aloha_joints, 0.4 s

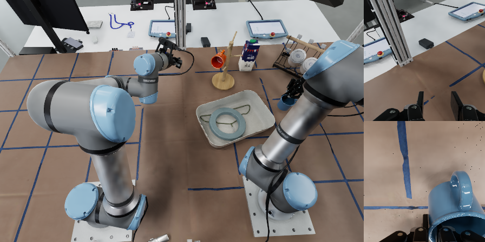R joints 46 -66 101 -104 -69 42, 516 -548 73, -1 50 -86, -100 -1 0, 11. L joints -102 -111 -112 8 77 17, 661 39 244, 74 -36 -56, -52 -84 -15, 38. Camera -121 24 940, 51 0 -86, -4 -100 -2
[-1.787, -1.940, -1.946, 0.136, 1.351, 0.305, 0.43, 0.807, -1.150, 1.758, -1.809, -1.200, 0.727, 0.13]

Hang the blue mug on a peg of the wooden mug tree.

[-1.787, -1.940, -1.946, 0.136, 1.351, 0.305, 0.43, 0.807, -1.155, 1.755, -1.803, -1.200, 0.727, 0.00]
